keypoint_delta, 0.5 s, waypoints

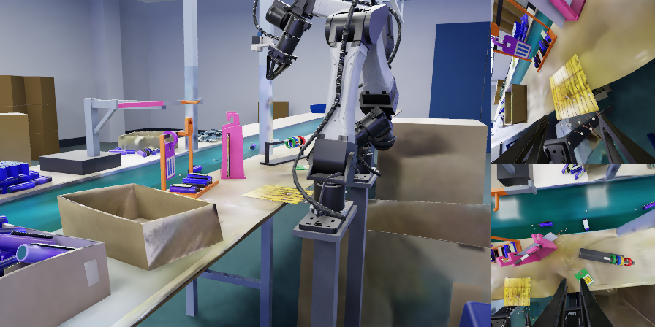R 81 -41 1365, -43 87 23, 49 1 87, 20. L 183 189 1026, -77 63 7, 58 66 48, 73. Camera 258, 0 18 98, 100 0 0

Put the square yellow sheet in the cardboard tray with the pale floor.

R500500499503499505499499497 L539582451441427525503405611
